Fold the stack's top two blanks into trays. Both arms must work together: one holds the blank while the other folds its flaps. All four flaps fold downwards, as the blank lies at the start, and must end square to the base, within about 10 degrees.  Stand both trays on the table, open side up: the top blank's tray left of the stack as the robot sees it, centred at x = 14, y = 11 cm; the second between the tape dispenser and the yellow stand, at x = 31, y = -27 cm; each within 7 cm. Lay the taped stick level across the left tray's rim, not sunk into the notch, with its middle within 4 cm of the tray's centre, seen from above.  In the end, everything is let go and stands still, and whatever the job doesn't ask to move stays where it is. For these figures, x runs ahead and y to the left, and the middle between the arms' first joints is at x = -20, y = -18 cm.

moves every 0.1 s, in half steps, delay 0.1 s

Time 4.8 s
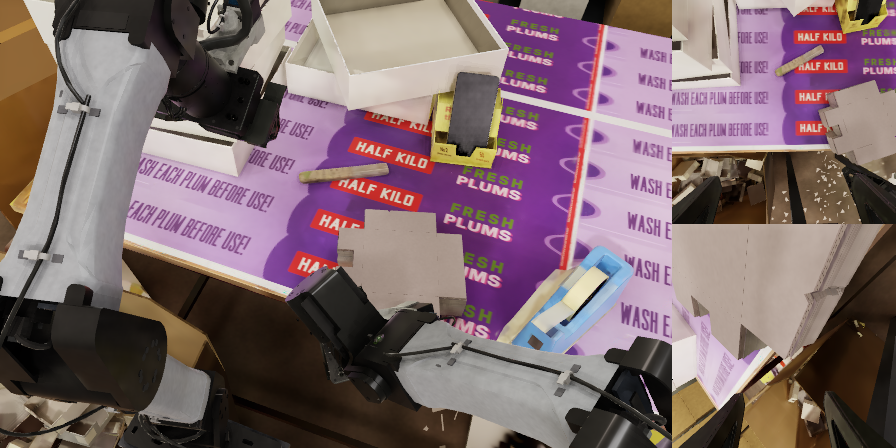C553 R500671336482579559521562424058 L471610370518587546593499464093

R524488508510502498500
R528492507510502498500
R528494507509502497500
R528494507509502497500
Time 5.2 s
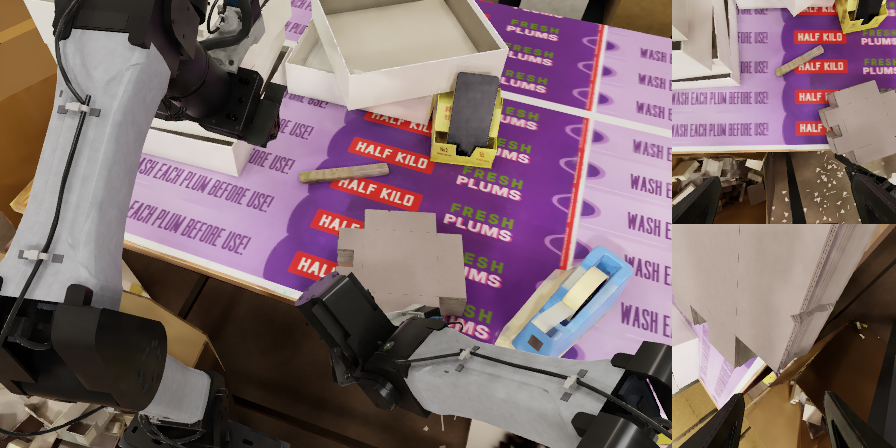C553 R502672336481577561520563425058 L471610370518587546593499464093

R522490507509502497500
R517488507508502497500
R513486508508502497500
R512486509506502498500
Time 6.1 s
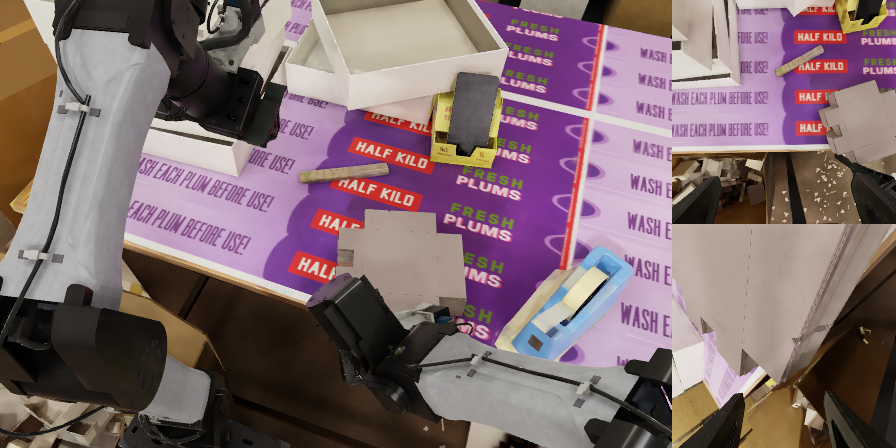C553 R505671336483575563520566427058 L471610370518587546593499464093

hold
hold
hold
R513506500502500499500
R526512501506500500500
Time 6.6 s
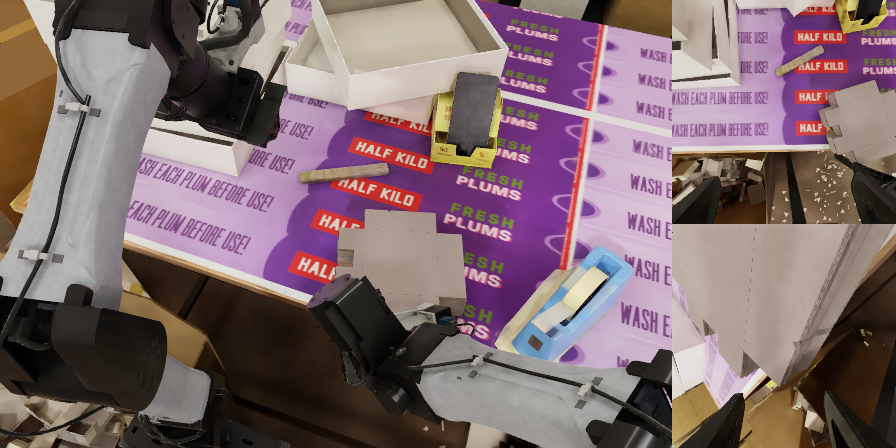C553 R505671337483575564520566428058 L471610370518587546593499464093

R537516502508500499500
R539518501508500497500
R538518499507498495500
R538518499507498495500
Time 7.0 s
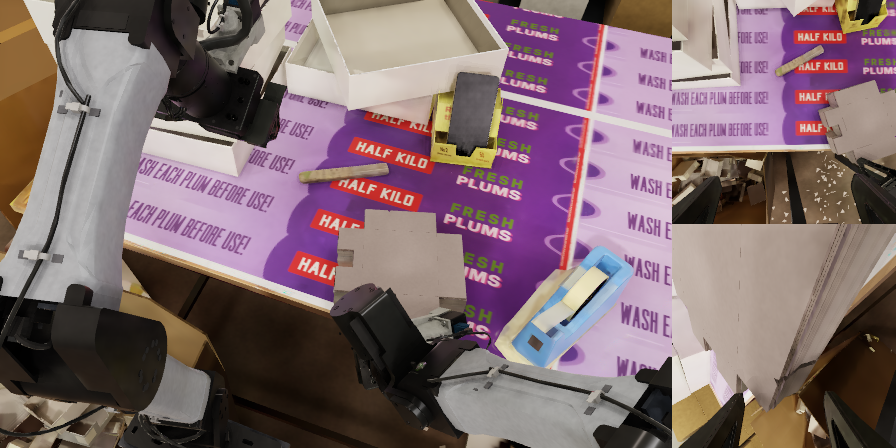C553 R511674337483571568518570431058 L471610370518587546593499464093

R538518499508498497500
R538518499508498497500
R537518497507496495500
R538522495505496496500
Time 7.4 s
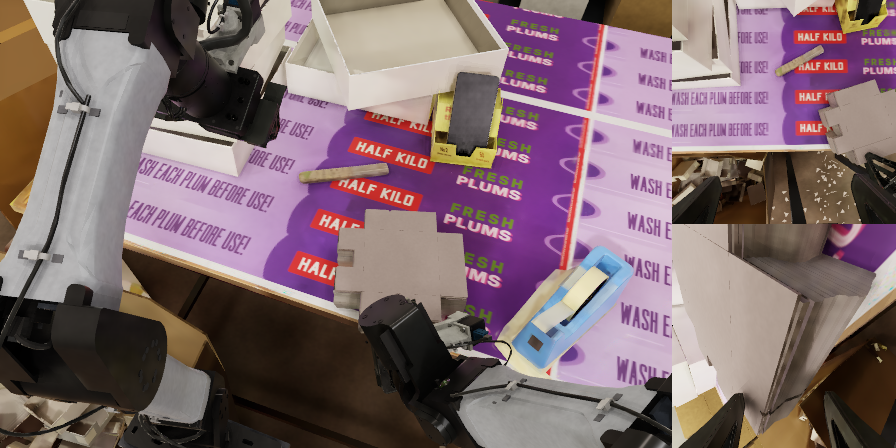C553 R517676338483566573518575436058 L471610370518587546593499464093

R540522492502496495500
R541524489502496495500
R543522489502496495500
R542520487501494496500
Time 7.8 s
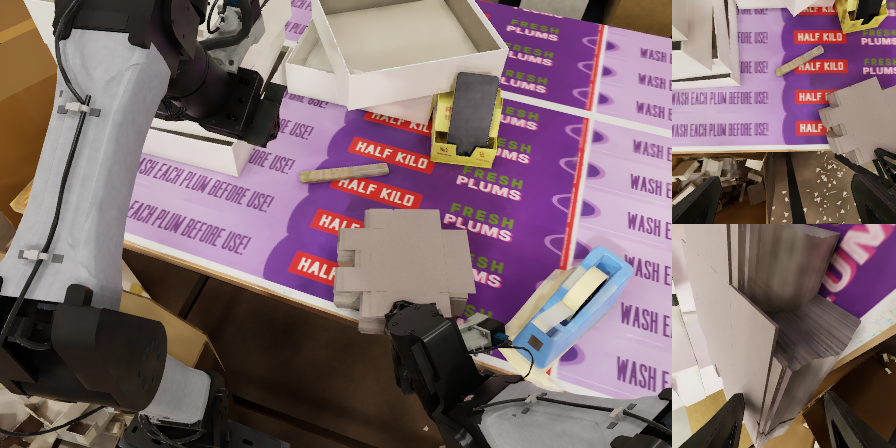C553 R524676339484561578517579442058 L471610370518587546593499464093

R542514487500494494500
R538510488501494496500
R535504490505496496495
R529498492508500499495
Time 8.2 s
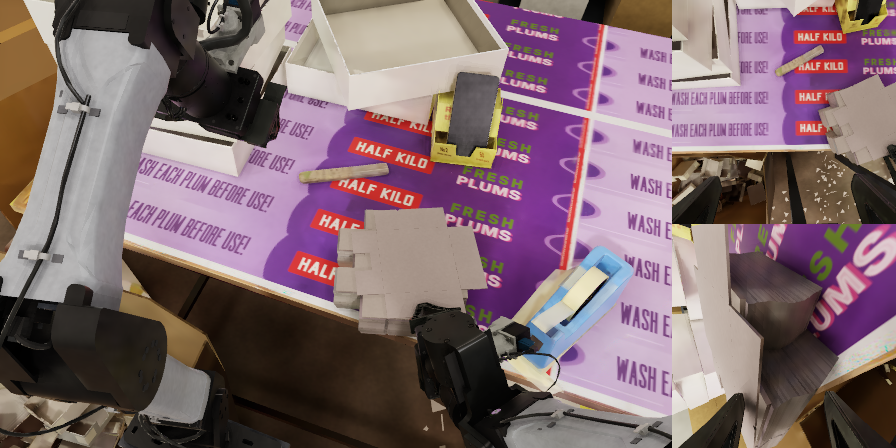C553 R532676338486558580518581445057 L471610370518587546593499464093

R525494493513508502494
R524490496518518504500
R529490498521528505494
R533494497519534506500
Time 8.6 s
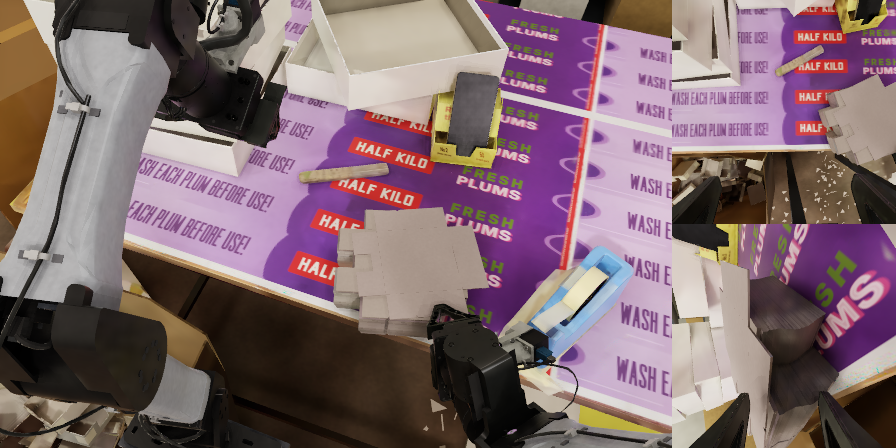C553 R537673338490547587513588454049 L471610370518587546593499464093

R532500495517534507494
R534500494517536507500
R528502496515530505500
R526506495510526505500
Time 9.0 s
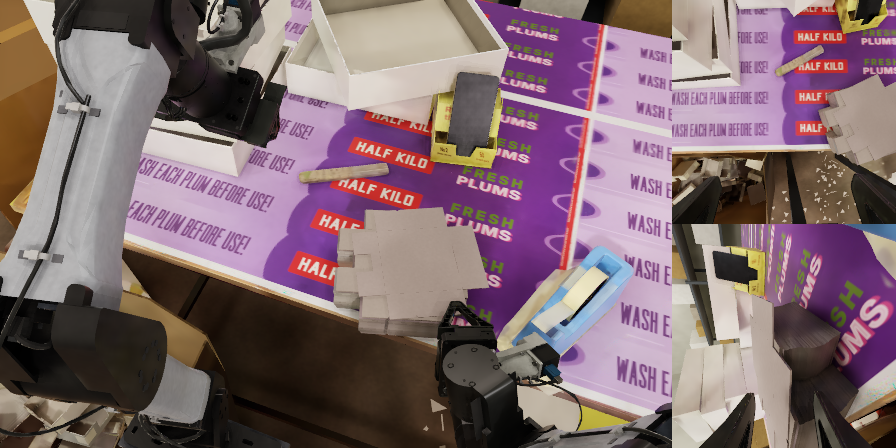C553 R541669338503534594503594466043 L471610370518587546593499464093

R517508494505518502500
R509510495501512502500
R501510496499506503500
R497512497
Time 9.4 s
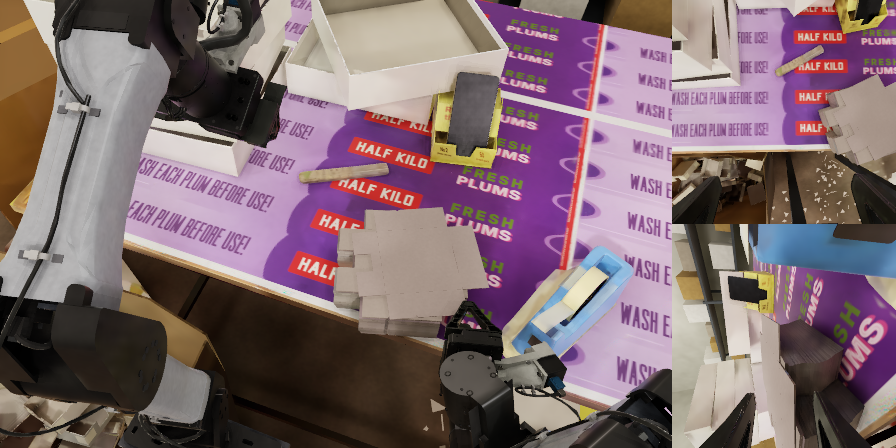C553 R545668338512529595499596471043 L471610370518587546593499464093

R495512498
R493512498
R493508498
R493506498
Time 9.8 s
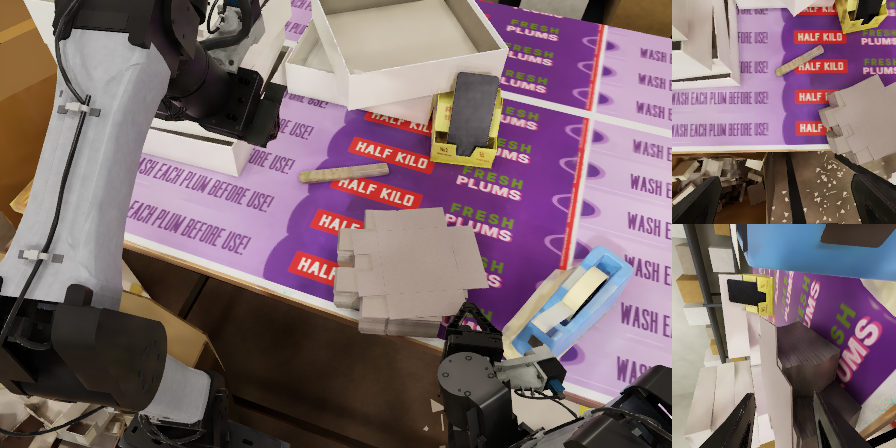C553 R545669338513529595498596470043 L471610370518587546593499464093

R496504499
hold
hold
hold
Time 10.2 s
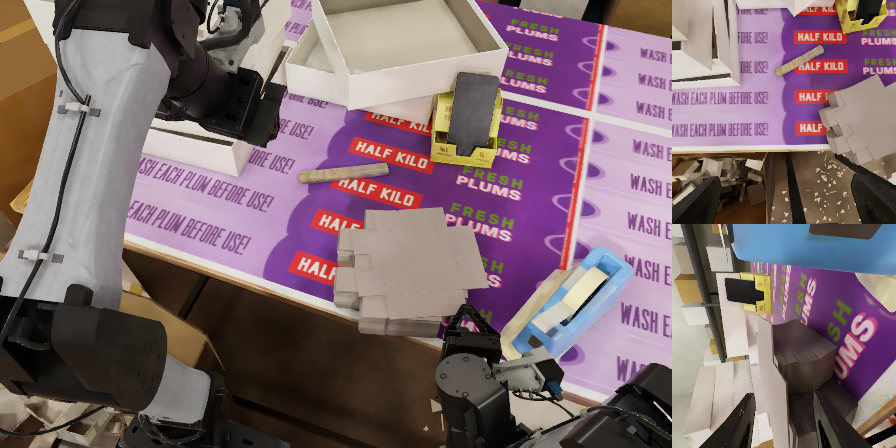C553 R544670337512530595498595470043 L471610370518587546593499464093

R502500516499504498500
R503500533499506498500
R502496535501506497492
R502490529504506499492
R502492516502502499477
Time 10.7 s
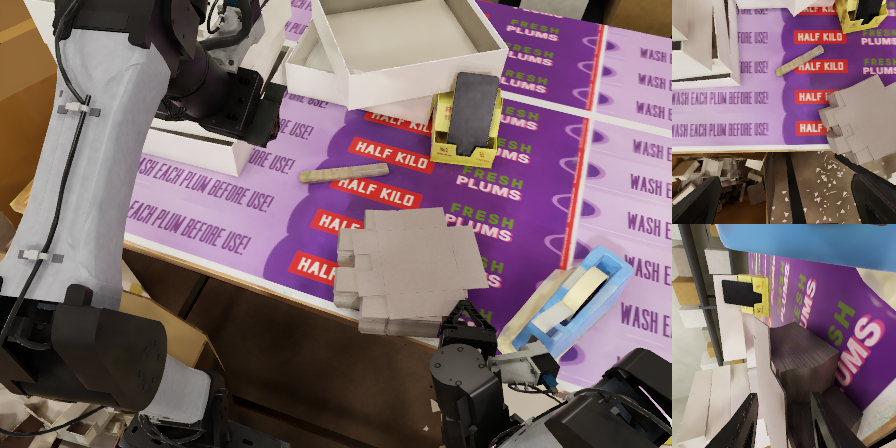C553 R544671340514531594498595469037 L471610370518587546593499464093

R503490514504502499481
R504490511504502499491
R502490512
R502490512
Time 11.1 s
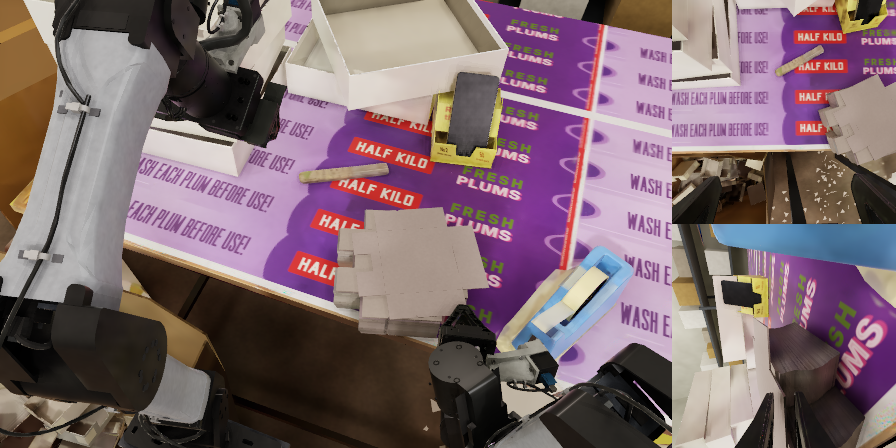C553 R544671341515531594498595469016 L471610370518587546593499464093

R501490508
R499494504501500497490
R501496502500500500490
R492490490500494500492
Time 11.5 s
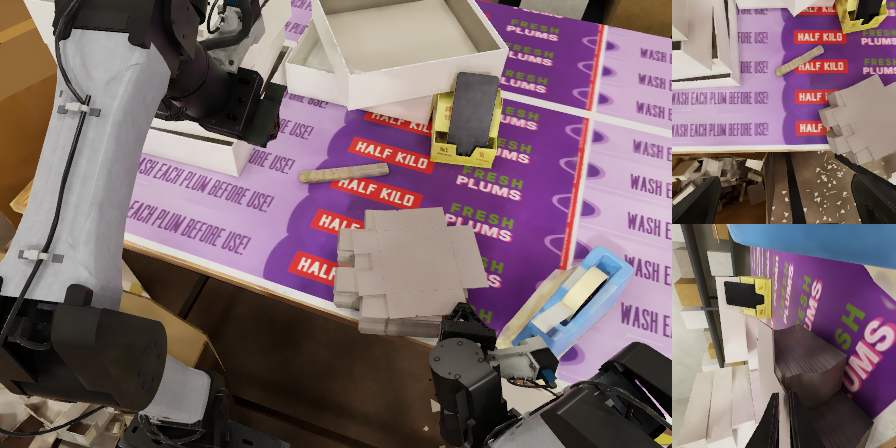C553 R544670342515530594498595470006 L471610370518587546593499464093

R484488478500486500500
R469490460498478501500
R456498448497470499500
R448500444498466501500
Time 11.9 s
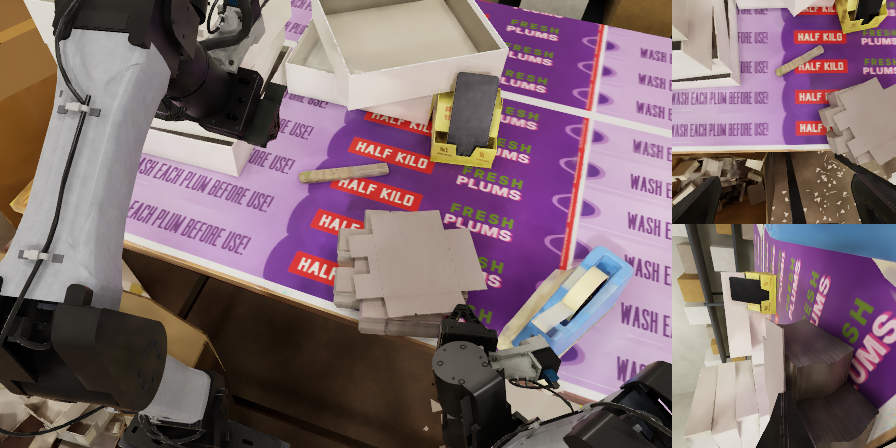C553 R542667339511529595500596471001 L471610370518587546593499464093

R446506445496466499500
R452508449496470499500
R456508454496472499500
R471510466496480499500
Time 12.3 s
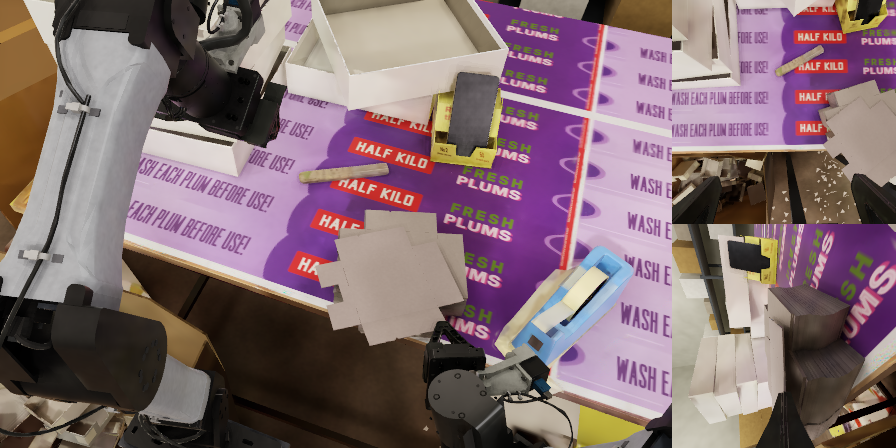C553 R535666333497528596504596472001 L471610370518587546593499464093

R480512473496484499500
R488512479496490499514
R491512482496492499506
R494512483498492501500
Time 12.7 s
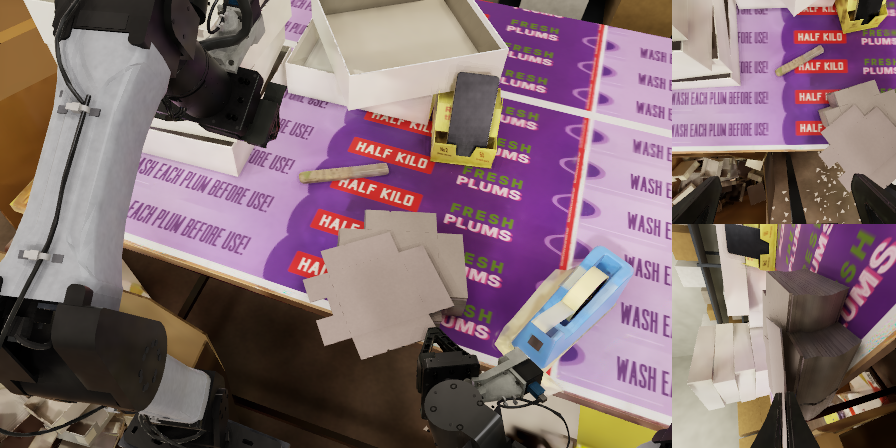C553 R532666331493529595506596472006 L471610370518587546593499464093

R497510486498494501500
R497514486496494499500
R499516485495494498500
R498512488496494499500
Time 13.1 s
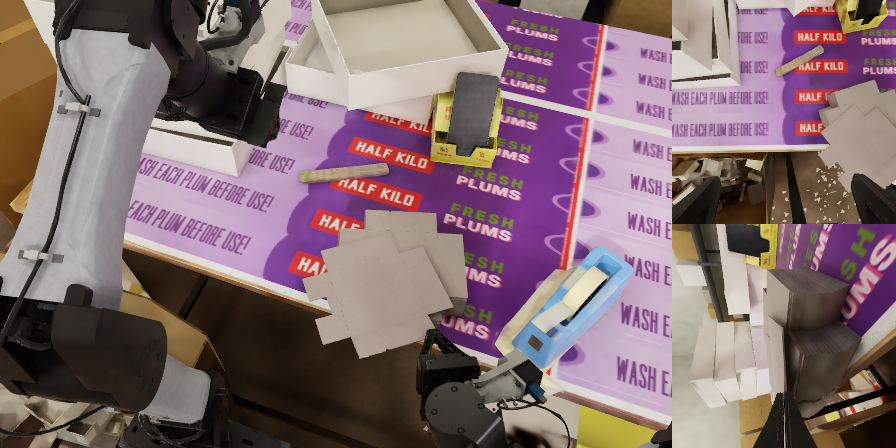C553 R532666330492529595506596472003 L471610370518587546593499464093

R497508492498496501517
R497504497501498502517
R491504499500502500527
R487510500499504498520
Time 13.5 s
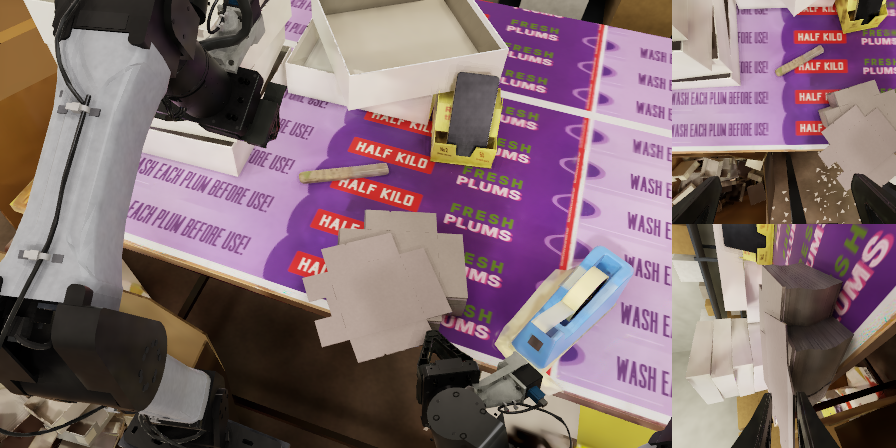C553 R531668329489529595506596471024 L471610370518587546593499464093

R473508508505516496511
R459500517509526497500
R454490525515534499500
R465486527515538501500
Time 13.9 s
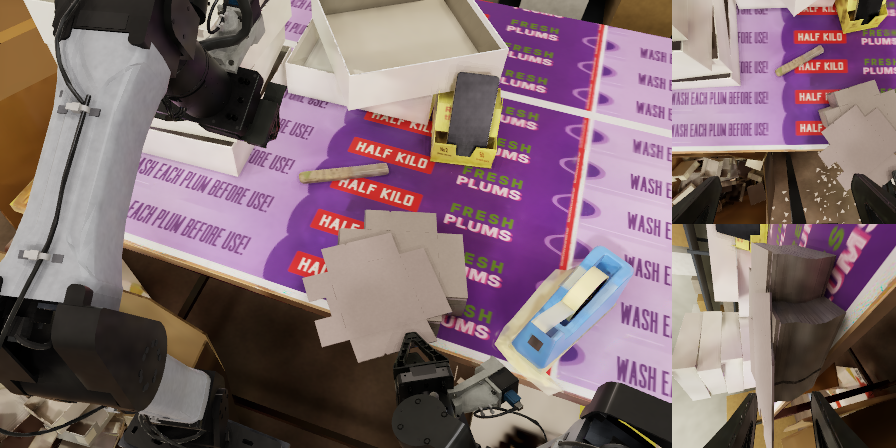C553 R524671328492531595512595470040 L471610370518587546593499464093

R483488523515536501500
R489486521513532502500
R492488518511528500500
R489488517511526502500
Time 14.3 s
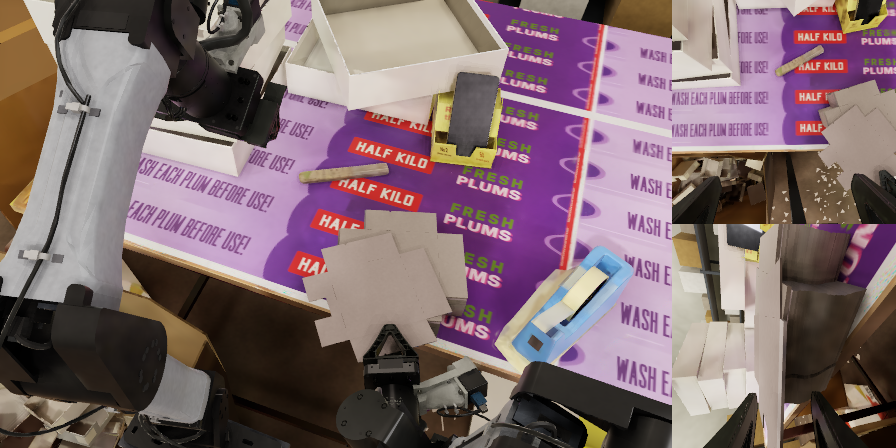C553 R518671331504527596511596473040 L471610370518587546593499464093

R490490514512522504500
R492492513510520503500
R496492512507516502500
R491490512508516504500
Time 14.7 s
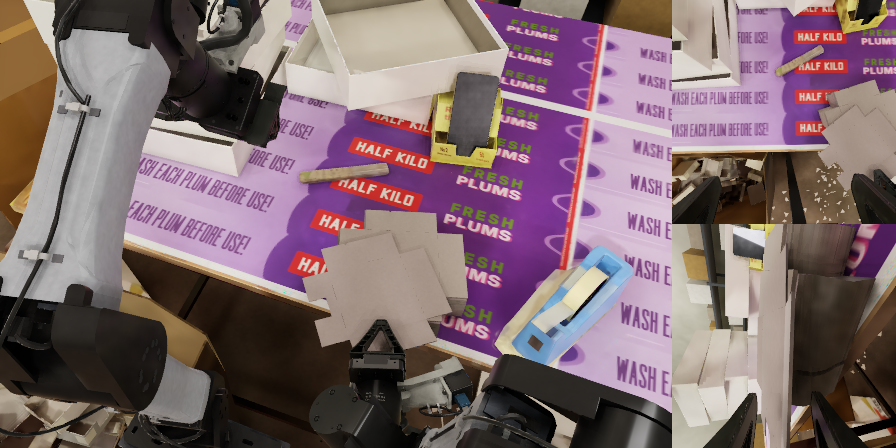C553 R515671333511524596510596475040 L471610370518587546593499464093

R490492512509516501500
R489494510509514501500
R496494508507512502500
R502494506505510502500
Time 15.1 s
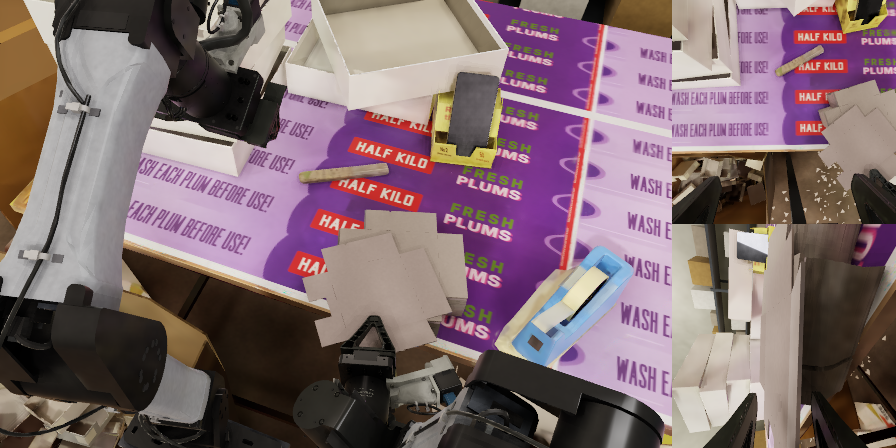C553 R513670334515522596510597476040 L471610370518587546593499464093

R502494506505510502500
R502494506506508504500
R500492506506508504500
R501496504503506503500
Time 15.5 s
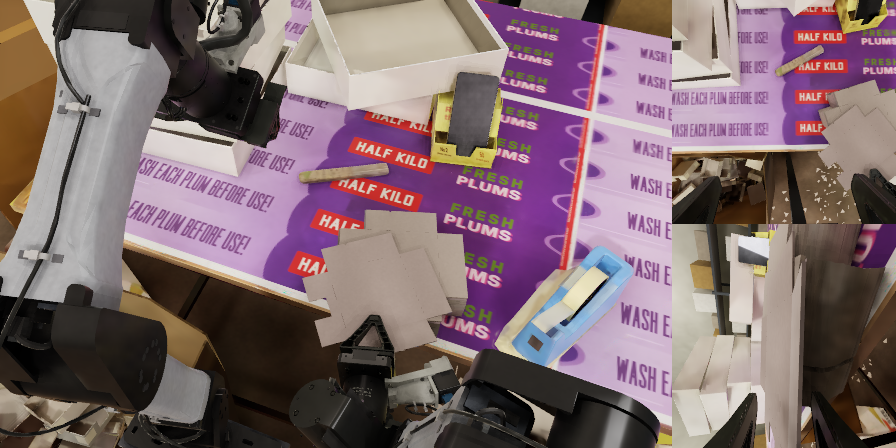C553 R513670334517521596510597477040 L471610370518587546593499464093

R501496502
hold
hold
hold
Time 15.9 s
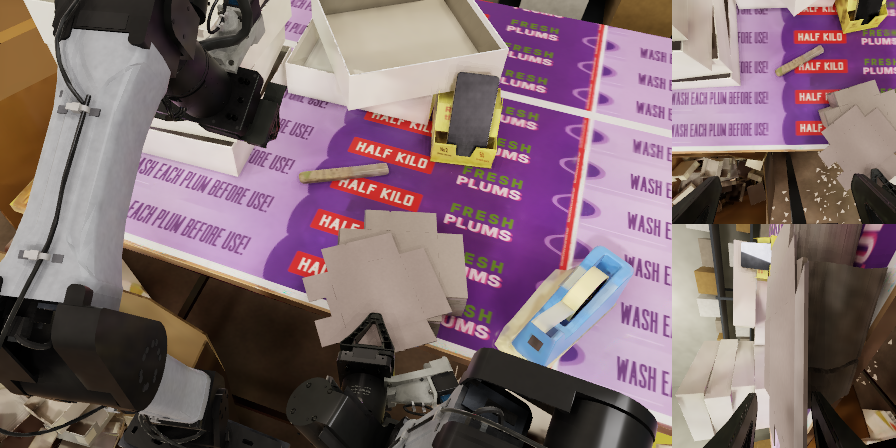C553 R514670334519520596507597478040 L471610370518587546593499464093

hold
R502500506499504498500 L504512494508512499493
R506500511500508500500 L508524487515524501493
R507496512501508502500 L513532476520536501489
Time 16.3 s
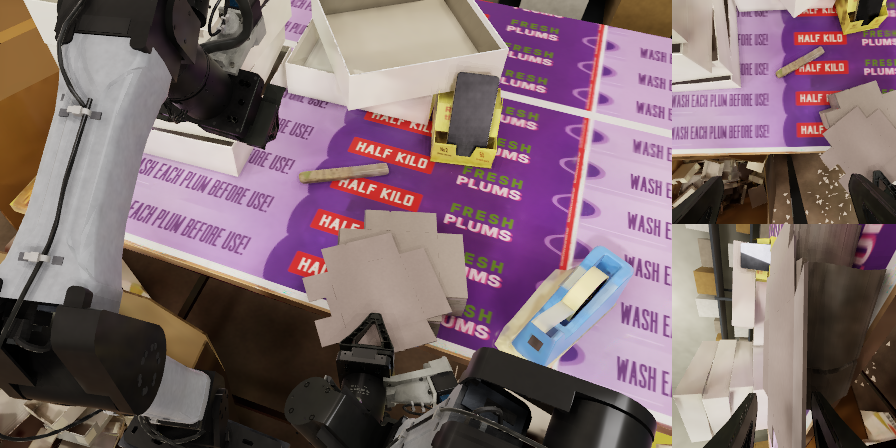C553 R514670335520520596508597478040 L471612370518586547593501463088

R508494510501506502500 L517528470523542500492
R509486507501506502483 L521528471523546500489
R509478507501504502483 L524530472523546498492
R506468506504504505477 L527530475523548498489
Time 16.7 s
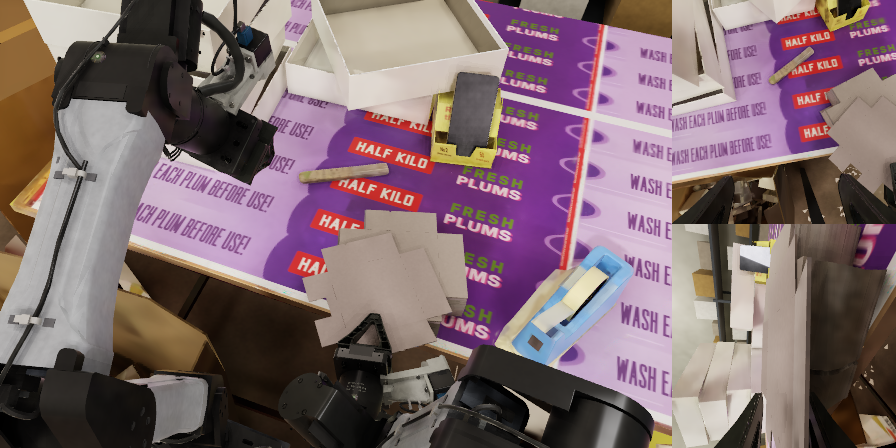C553 R514670335522521595510597476028 L472618367526581553585507448073

R505456507505504507484 L529530475523548498493
R505456507505504507486 L529530475525550499490
R505454507505502509494 L530530472525550499492
R505456507505494502500 L530528472525550497489
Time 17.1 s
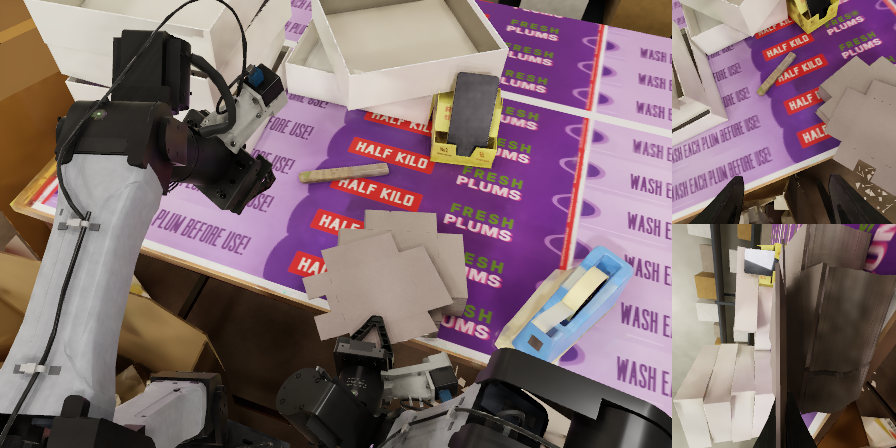C553 R514666335523520595508597478002 L474624363537575556572515432059

R505462507502484493500 L533528473526550497492
R510454511502470482500 L534526475526550497489
R514452514502460470500 L535526474526552497492
R513456523500452460500 L535524474528552496490
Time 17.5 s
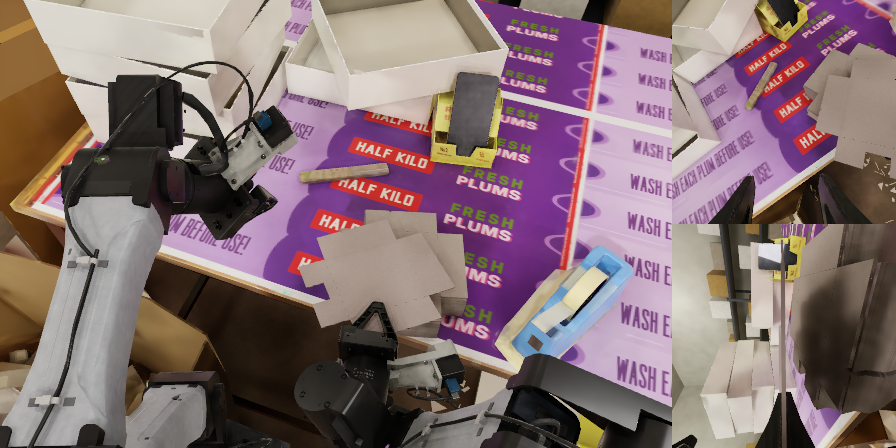C553 R514658337517515597505599484001 L477631360548569555556524421044

R506462528500446453500 L537524474528550496493
R501464532503440454500 L537522474531550497489
R497466533504436458500 L538522476530550495492
R493468532507434461500 L538522476530550495489
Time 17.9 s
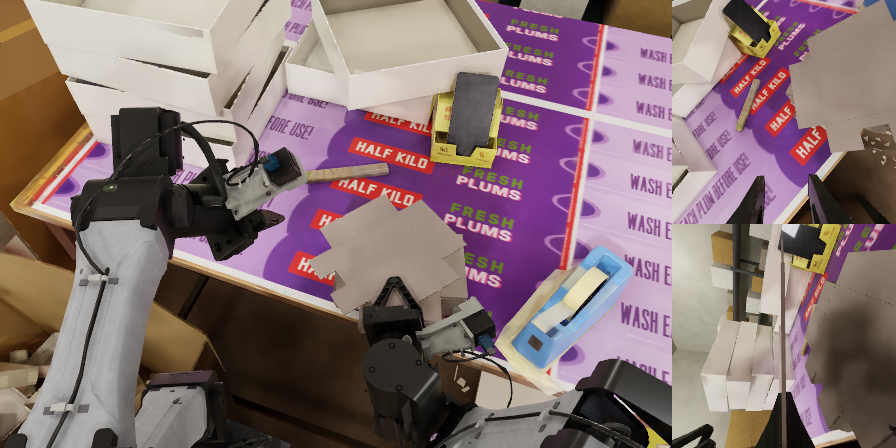C553 R520652343501513599524596487001 L481636357559563551537534414030

R487468530509432465500 L538522476528550496492
R484472527509430467500 L540520475530550495489
R484472525510430469500 L539520477530548495492
R474474510511442477500 L532512482521536494500
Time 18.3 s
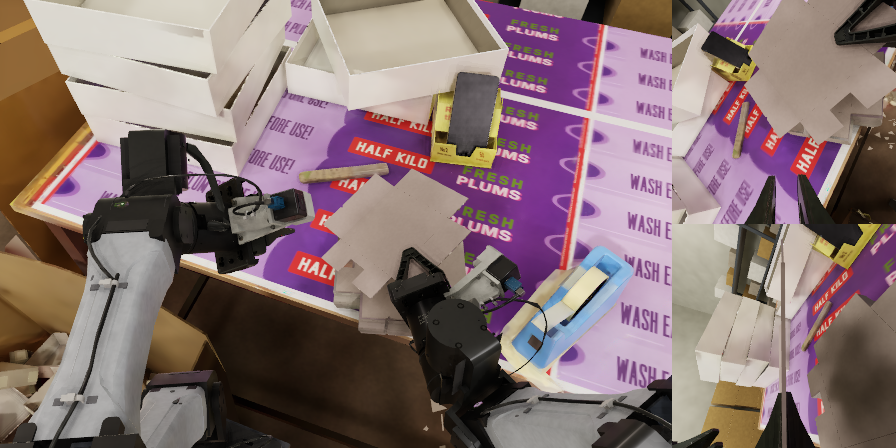C553 R524649352480514597541591495001 L485641354569557544517547413016

R469464509512444481500 L530510483519532493495
R472456512515448484500 L532508484517532494495
R485452516517454488500 L534510481515532495500
R479456507517460489500 L528506483512526493500
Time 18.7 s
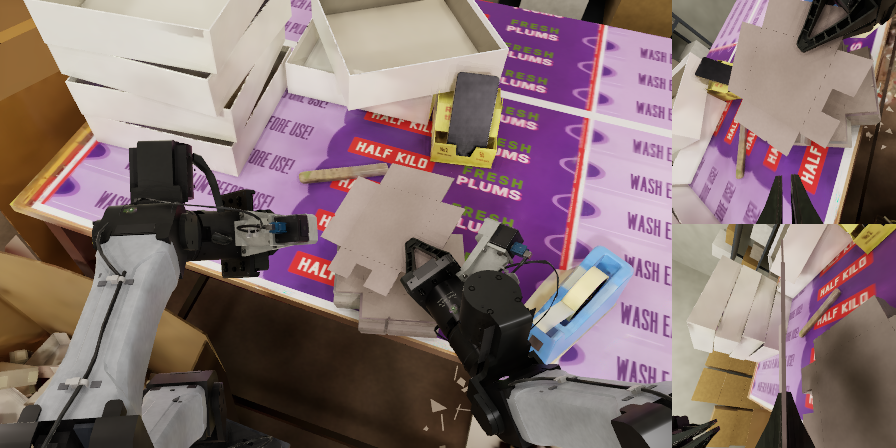C553 R525648356462518591549587504001 L488644353575553539505555417008

R480464503513464489500 L524504485511522494500
R484470504511468490500 L525502487509522495500
R490470508514472491500 L525502487508522493500
R492470507514472491500 L525502487508520493500
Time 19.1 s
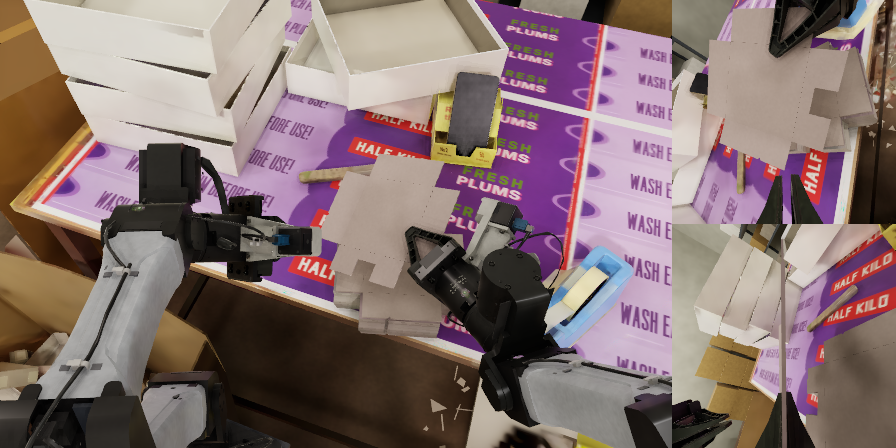C553 R524646358452517586552585512001 L490646353578552535497558419008

R492478507512472491500 L525502487508520493500
R491480503510476492500 L521500486506516494493
R489480500509480495500 L517500488504514494493
R490482495509484497500 L515498488502512493500
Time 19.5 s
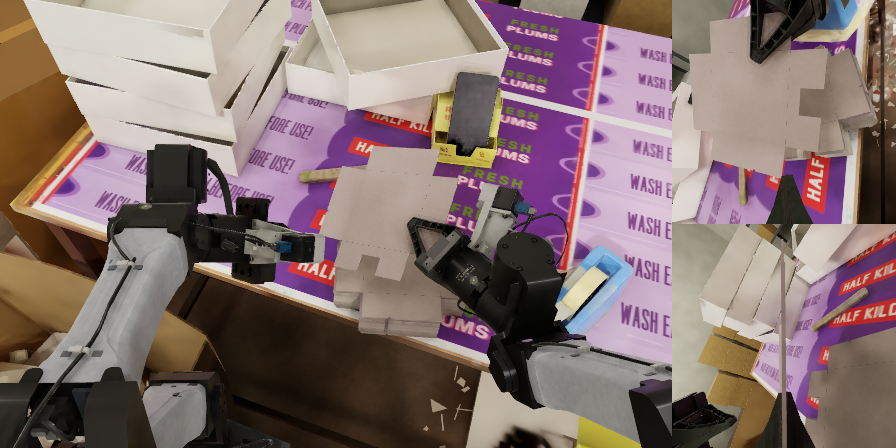C553 R524645360445518582553583517001 L492647352580551532493561421000

R492482496509488497500 L515498488502510493500
R495484498508490497500 L513496489502508493500
R495482498508492497500 L513496489500508494500
R495484498508494499500 L510494492500506494500
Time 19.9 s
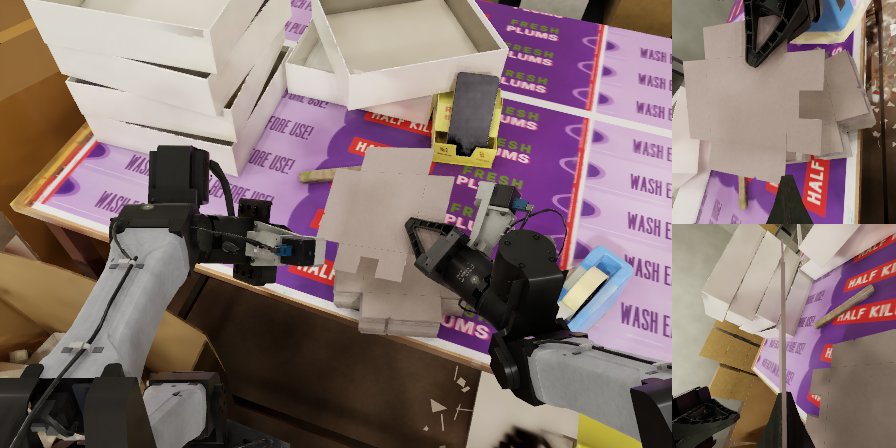C553 R524644360443517580553582520001 L492647352581550531491562422000

R497488497506496500500 L506496494
R499490498 L503498497
R502494499
R502496499
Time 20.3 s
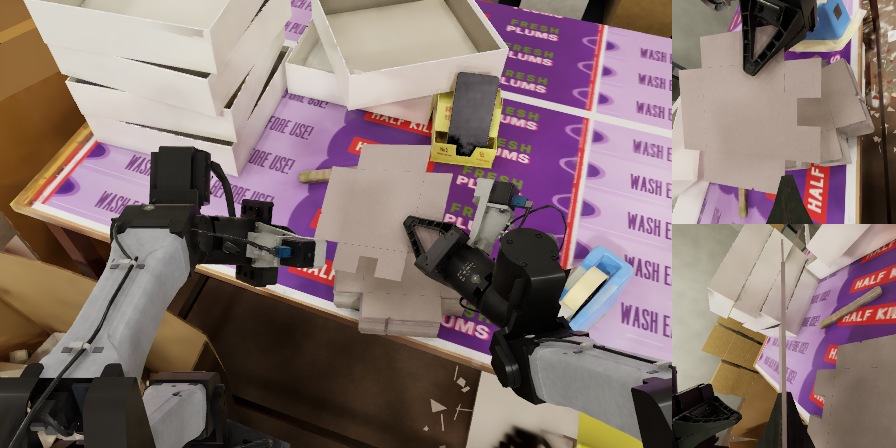C553 R523643360441516579553582523001 L493647351583548529491562422000

R502496499
hold
hold
hold
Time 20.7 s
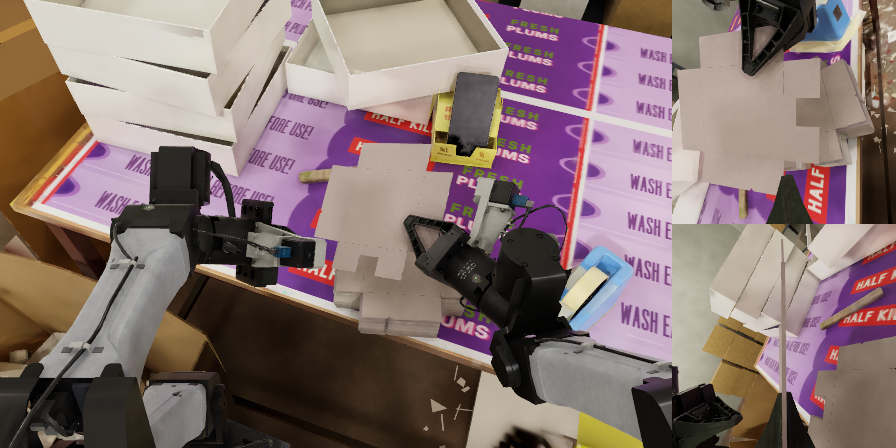C553 R523643360441515579553581524001 L493647351583548529491562422000

L524518496504500499500
L548536491509500495500
L541536485501496496500
L535548496489490498500
L537556514491488499500
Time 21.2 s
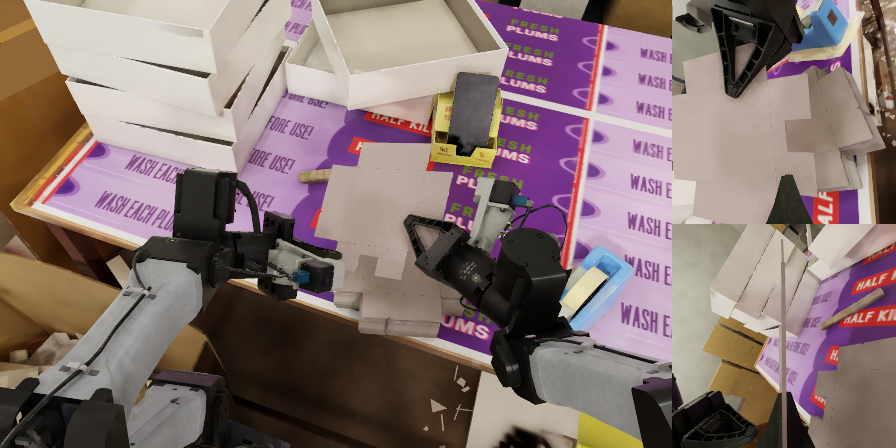C553 R523643360441515579553581524001 L501651349586542529489571430000

L537558525487488500500
L529558532480486503500
L520532550484484504500
L517510558489486504500
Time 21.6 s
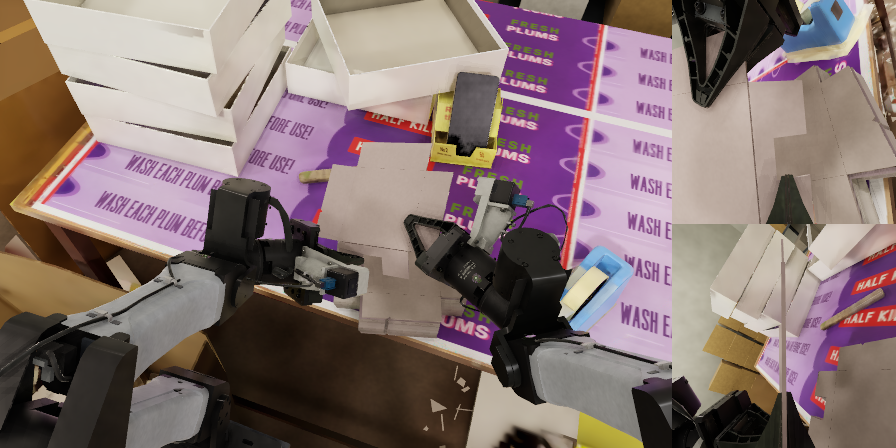C553 R523642360441515579553581524001 L508658352587541528490570430000

L512492557494488502500
L512470557504490501500
L507468544506492500500
R500504500 L503472533506492500500
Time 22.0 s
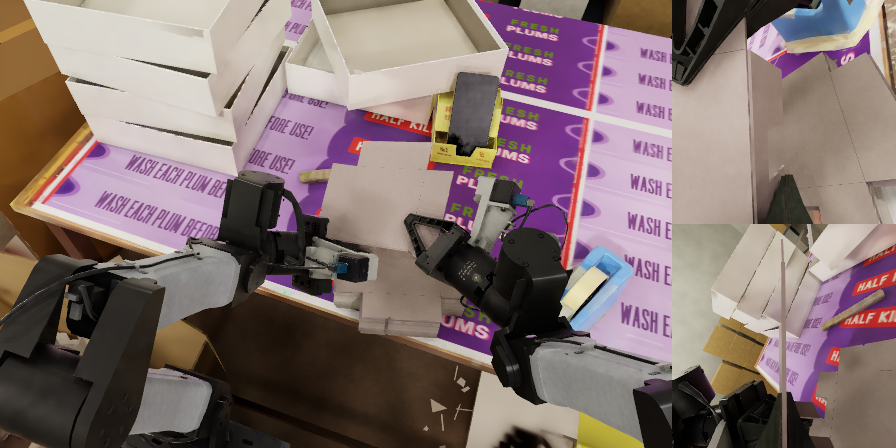C553 R523642360441514579553581525001 L510661357585544528490566425000

R499506498 L495482510506492500500
R499506498 L486488490506492500500
R497506499 L469474473504494501500
R499506498 L454468461
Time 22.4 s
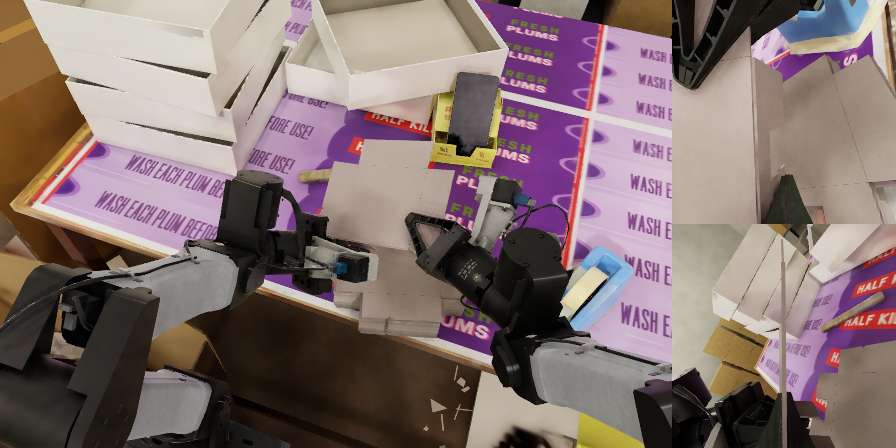C553 R523642360441514580553581525001 L510660355585544529491567426000

R499506498 L438448495494500506500
R497506499 L431434527490508512500
R498504501 L448432574496514512500
L466446600507522512500
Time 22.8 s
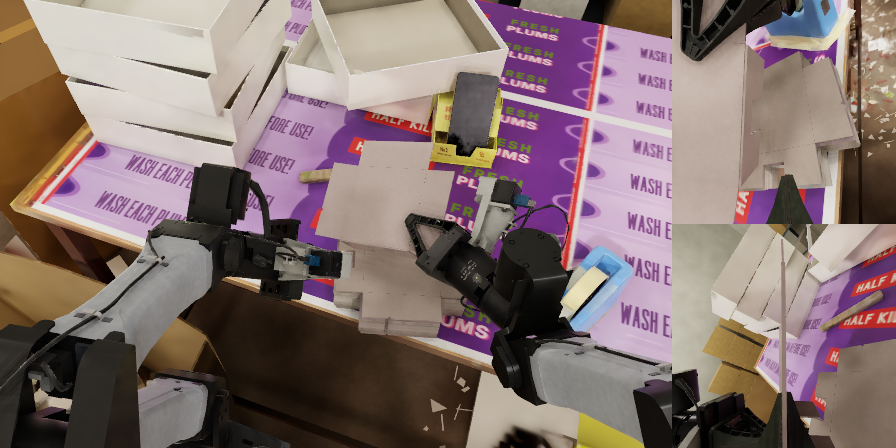C553 R523642360441514580553581524001 L499657351581555520488549414000

L475474590505520513500
L494502577507516512500
L510524569506512511500
L525530546503506509500
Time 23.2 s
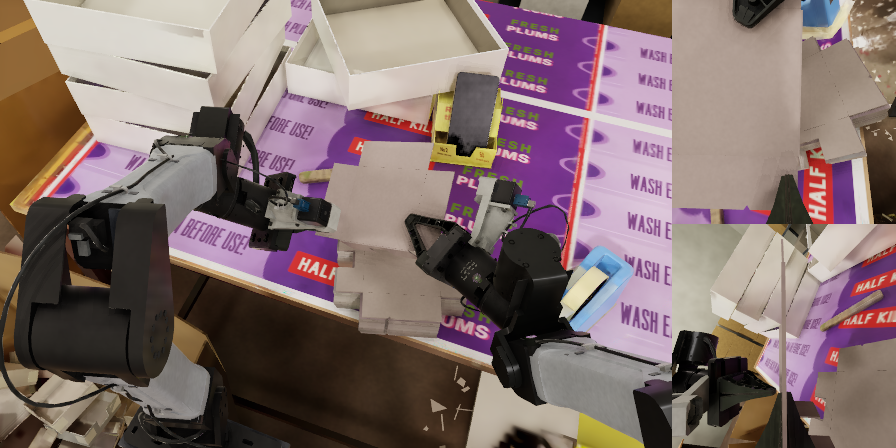C553 R523642360441515580553581524001 L497656363580560509477543413000

L539526531505502507500
L538508516504498505500
L532506501495494504500
L521506493491494503500
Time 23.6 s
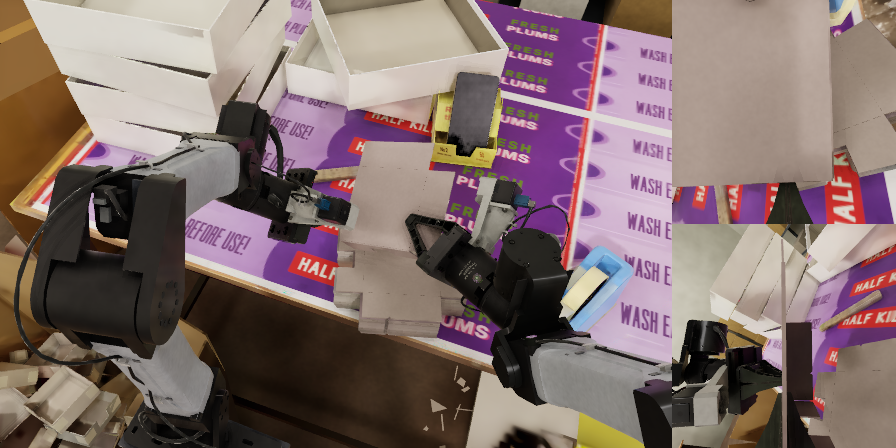C553 R524642360442515580553581524001 L503659368578561509473548416000

L517502489492496501500
R495498498 L513496489493498498500
R495496498 L511494490
R495496498 L500492494
